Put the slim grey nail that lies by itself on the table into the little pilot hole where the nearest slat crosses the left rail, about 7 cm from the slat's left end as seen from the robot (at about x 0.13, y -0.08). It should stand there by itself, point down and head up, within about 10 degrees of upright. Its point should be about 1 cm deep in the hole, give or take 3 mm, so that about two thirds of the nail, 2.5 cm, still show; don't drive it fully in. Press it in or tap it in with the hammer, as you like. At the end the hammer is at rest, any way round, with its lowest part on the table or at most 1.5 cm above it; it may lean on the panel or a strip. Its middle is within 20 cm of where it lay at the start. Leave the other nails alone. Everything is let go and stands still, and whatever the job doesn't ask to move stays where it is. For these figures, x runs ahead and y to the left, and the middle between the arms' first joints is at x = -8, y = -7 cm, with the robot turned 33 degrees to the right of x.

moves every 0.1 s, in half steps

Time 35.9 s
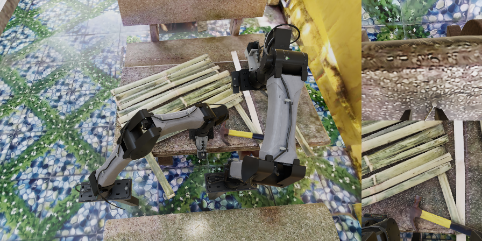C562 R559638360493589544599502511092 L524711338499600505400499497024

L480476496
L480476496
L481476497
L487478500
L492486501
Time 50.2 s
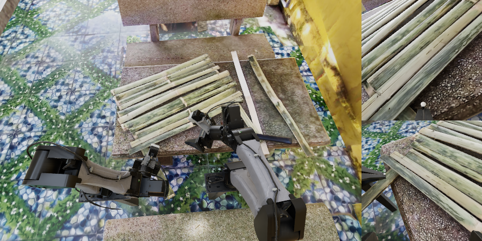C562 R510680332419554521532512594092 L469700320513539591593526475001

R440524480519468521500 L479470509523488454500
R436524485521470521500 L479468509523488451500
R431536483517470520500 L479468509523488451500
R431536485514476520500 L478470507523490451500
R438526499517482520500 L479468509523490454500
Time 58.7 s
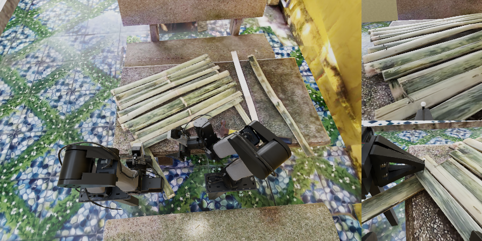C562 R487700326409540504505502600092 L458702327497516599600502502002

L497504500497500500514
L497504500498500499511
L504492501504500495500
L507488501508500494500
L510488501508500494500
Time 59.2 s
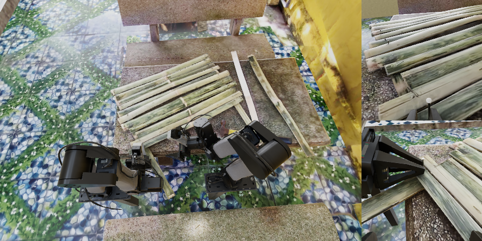C562 R487700326409540504505502600092 L457704327496520598600505503014

L507476495507506482500
L505462488508512472500
L500450484505514460500
L503446484504514456500
L507456495493506478500
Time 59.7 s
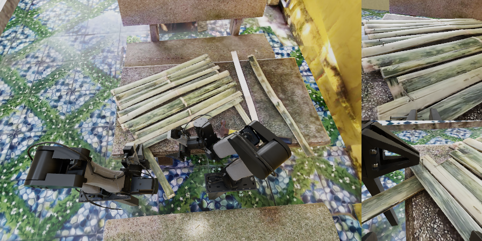C562 R487700326409540504505502600092 L457698325507520598598483497014

L505468504482500506500
L504482511471498531500
L511488512465498541500
L512490510458502543500
L509494508455504543500
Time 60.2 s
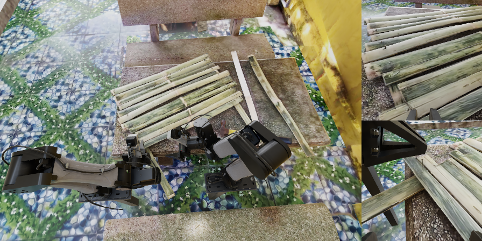C562 R487700326409540504505502600092 L458693328499535594600495503014

L506494505452506540496
L507496504450508536500
L507496501449508532500
L506496500447510531500
L505496497445512527500
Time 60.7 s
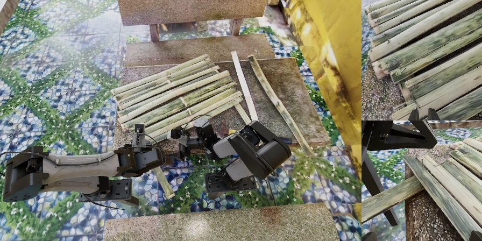C562 R487700326409540504505502600092 L458690331489559580599515502011

L504500493444512526500
L503502490443514520500
L505502488442516516500
L506504487441518510500
L509502484439518506500
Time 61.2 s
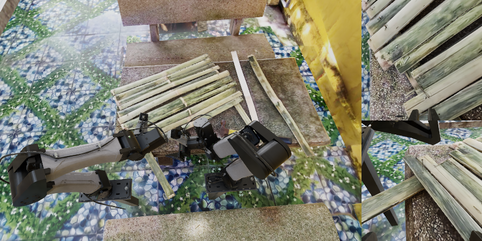C562 R487700326409540504505502600092 L457690332483580558596526492011

L511504481440520499500
L513504479441520494500
L514504478442522487495
L520504477443522483495
L522504477444522476500
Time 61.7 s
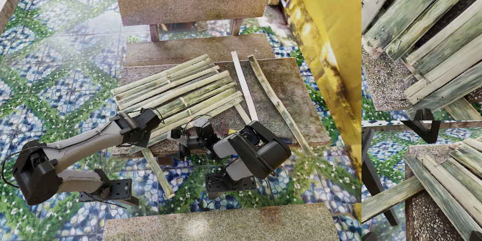C562 R487700326409540504505502600092 L455692331487595529596520478003

L525502477447524470500
L527500478455522469496
L530496481465520470500
L533492483477516475500
L530488489486512480500
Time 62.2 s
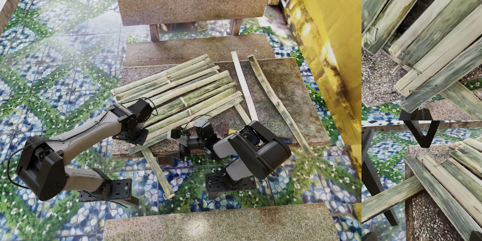C562 R487700326409540504505502600092 L455694329498600507595504469000

L528486495492508485500
L524486500495506488500
L523486501496504489500
L520486501498502490500
L517488502499502492500
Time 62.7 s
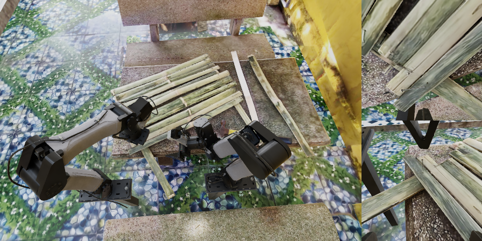C562 R487700326409540504505502600092 L457693329503600505594499466000

L510494501
L504498498
hold
hold
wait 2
L499500502500490497514
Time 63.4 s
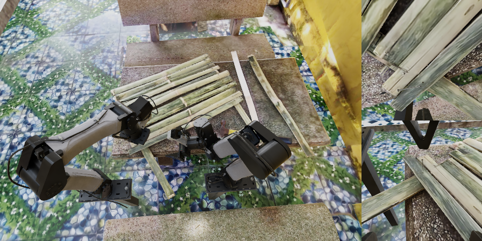C562 R487700326409540504505502600092 L458693328504600504594497465001

L499502502498480496505
L496504502495466493500
L496506499492456491500
L494506498491448489506
L495508496491444489506
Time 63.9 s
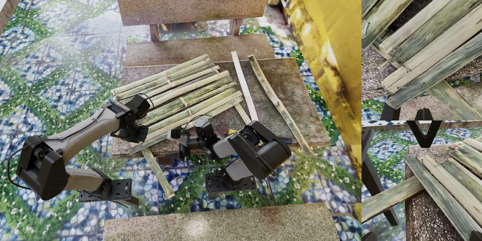C562 R487700326409540504505502600092 L457693329508600502598493484001

L495510493489444488506
L495512493489442488505
L494514492489442488505
L492518491489442488500
L494518492491442489500
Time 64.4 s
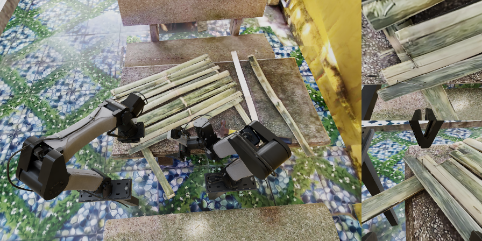C562 R487700326409540504505502600092 L455694328513599498598488517006

L497514495493442486500
L498512499493442486500
L498512499493442486500
L498514499493442486500
L498514496493442486500
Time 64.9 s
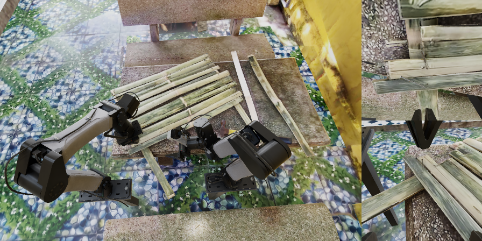C562 R487700326409540504505502600092 L454695327519598497586484549006

L497514497493440486505
L497512500493440486505
L499514502493442486500
L498514499493442486500
L498514499493442486500
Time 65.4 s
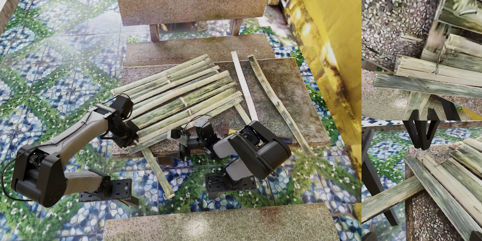C562 R487700326409540504505502600092 L453696327526597500564483575010

L498512499493442486500
L499512502493442486505
L499514502493442486505
L497514500493440486500
L497514500493440486500
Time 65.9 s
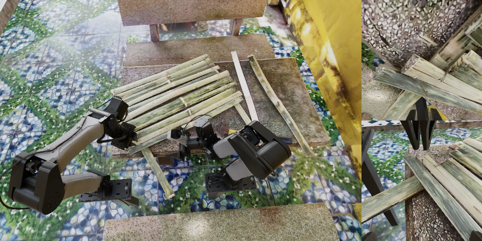C562 R487700326409540504505502600092 L452697326531595504535485592014

L499514502493440486500
L497514503493442486500
L497514503494450489500
L499512502495456490500
L502510501497470492500
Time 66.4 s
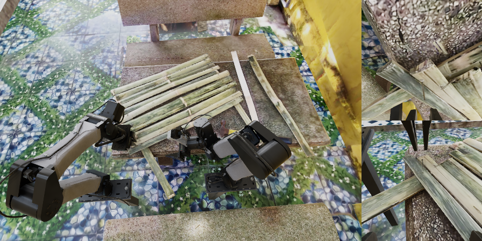C562 R487700326409540504505502600092 L452698326534594509507489599014

L502510501500480494500
L500510500500488494500
L500510500501492496500
L500510497501492496500
L501512498503494497500
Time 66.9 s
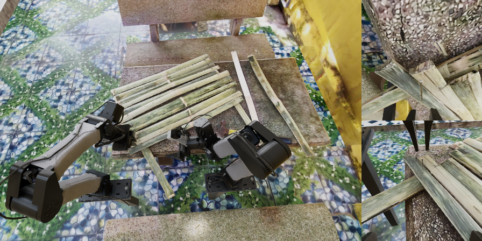C562 R487700326409540504505502600092 L452699326535593510501489599014

L501508498
L502504501
hold
hold
hold
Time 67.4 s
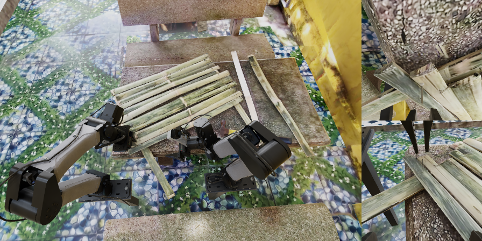C562 R487700326409540504505502600092 L452699326535593512499488599014

hold
hold
L503510500491502498500
L506518500484504497500
L506520500484504497500
L505516504486504498500
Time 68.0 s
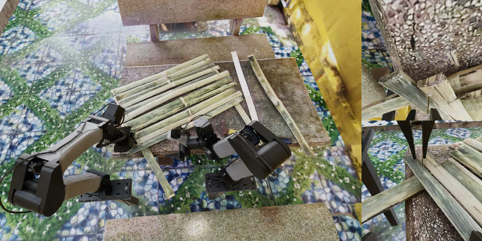C562 R487700326409540504505502600092 L452703325536593505498495600014

L504510511490504499500
L504508511492504501500
L503504515494504500500
L504502517497506500500
L503506515496506502500
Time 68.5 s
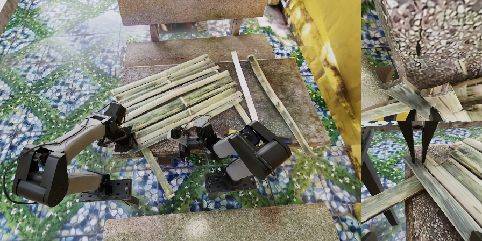C562 R487700326409540504505502600092 L452704325536593499498502600014

L500510513495504503500
L499510510497504503500
L499510510
L499510510
L499510510
L499510510
L499510510
L499510510
L499510510
L499510510
L499510510
L499510510
L499510510
L499510510
L502498507507506501500
L503488503515506497500
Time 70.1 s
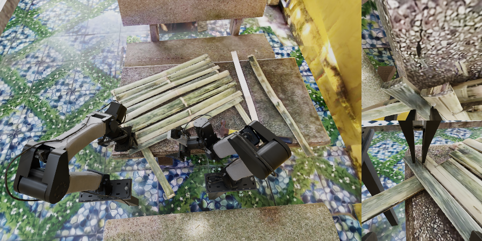C562 R487700326409540504505502600092 L452704325536593498498503600014

L503480503520506496500
L502478504521504497500
L499488507508504499508
L499500510499502502508
L499506507495504503504
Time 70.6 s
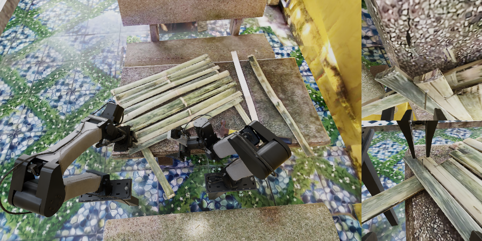C562 R487700326409540504505502600092 L453702326538592506498495600022

L501508508495504503500
L501506511495504503500
L502502513
L503498515
L504490517
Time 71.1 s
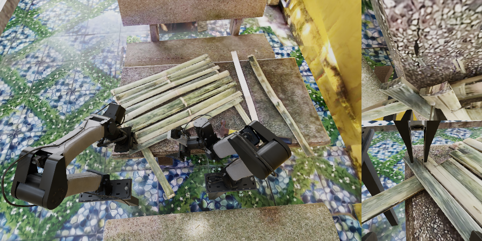C562 R487700326409540504505502600092 L452704325537593501498499600022

L503490518
L503490515
L503492515
L502494513
L499498504
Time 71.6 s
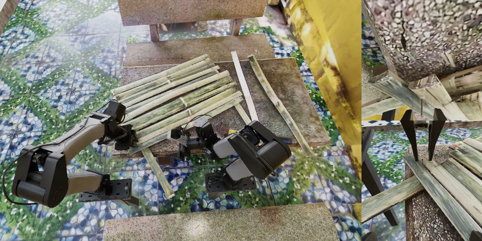C562 R487700326409540504505502600092 L453703327537593502499498600022

hold
hold
hold
L497504497
L497508497495500503500
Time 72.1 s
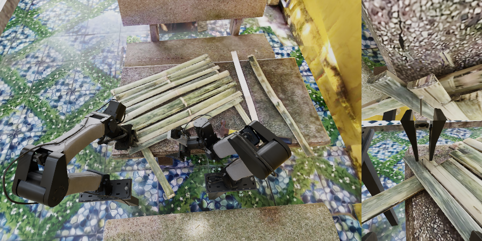C562 R487700326409540504505502600092 L453703327537593502500498600022

L497510497493498502500
L497512497492498503500
L495510496492498503500
L495510496492498503500
L495508496495498503500
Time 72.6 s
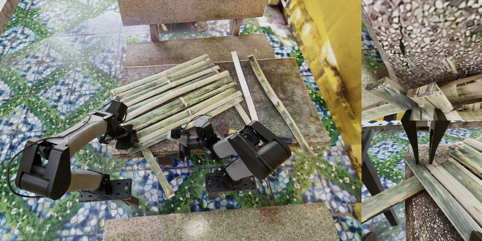C562 R487700326409540504505502600092 L453705327536593498501502600022

L495506496
L495504496
L495504496
L495504496
L495504496
L495504496
L497504495
L497504495
L497504495
L497504495
L497504495
L497504495
L498502493499500502487
L497502492499500502487
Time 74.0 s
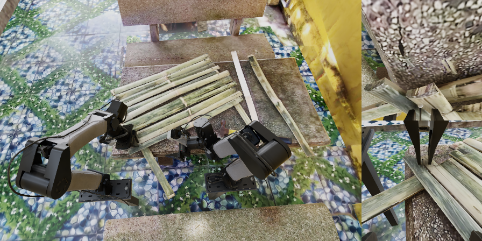C562 R487700326409540504505502600092 L453705327536593498500502600013

L498504490497500500493
L498502490
L498502490
L498502490
L499502492
L499502492
L499502492
L499502492
L498502493
L498502493
L498502493
L498502493
L498502493
L498502493
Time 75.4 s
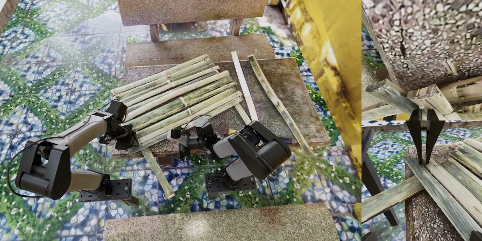C562 R487700326409540504505502600092 L453705327536593498500502600009

L500502494
L500502494
L500502494
L498504493
L499504492
L499504492496500502491
L499504492496500502491
L498504493
L498504493
L498502493
L498502493
L500496494500500500499
L501490496504500498499
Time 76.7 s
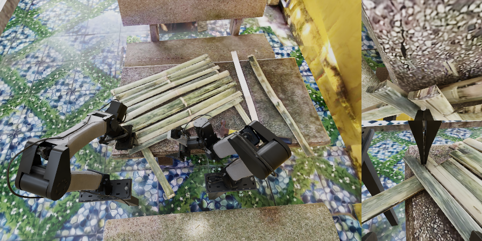C562 R487700326409540504505502600092 L453705327536593499500501600001

L501484496508500497499
L502478501512500495499
L501474508515500497499
L501472511518500497499
L503476518518500497499
